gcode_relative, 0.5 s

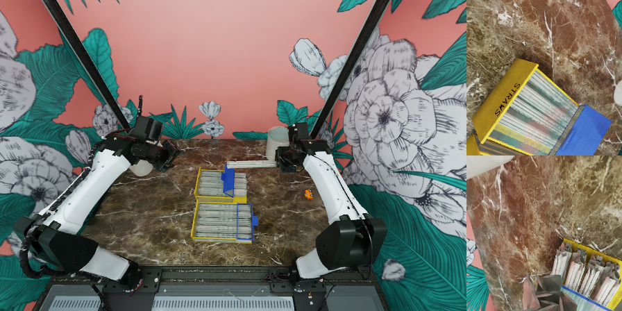R 386 -250 221, 45 20 -87, -88 -3 -47, 9. L 376 159 259, 47 -30 -83, 54 -65 54, 60. Camera -52 -61 799, 64 -1 -77, 0 -100 1

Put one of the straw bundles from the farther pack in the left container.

T1 G91 G1 X13.0 Y51.8 Z1.1 A0.2 B-2.9 C0.1 S5.6
T2 G91 G1 X6.9 Y-13.0 Z20.1 A-9.8 B1.9 C8.8 S61.9
